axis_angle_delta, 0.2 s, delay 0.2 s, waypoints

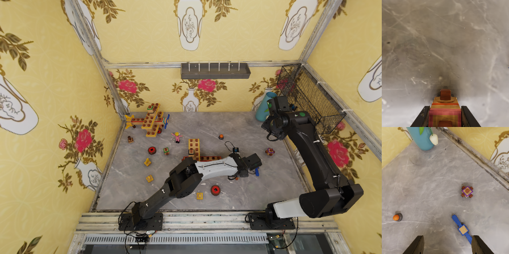R 332 -324 300, 51 -32 -80, -67 -73 -14, 47. L 240 -181 52, 38 -18 -91, -9 -98 16, 30. Camera -141 58 882, 65 1 -76, 0 -100 -2

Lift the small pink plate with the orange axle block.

right position: 0.0 0.0 0.1; rotation: -0.85 -0.16 -0.50 0.3
left position: 3.3 0.1 4.5; rotation: -0.90 0.33 0.28 21.2; gripper: 0.0
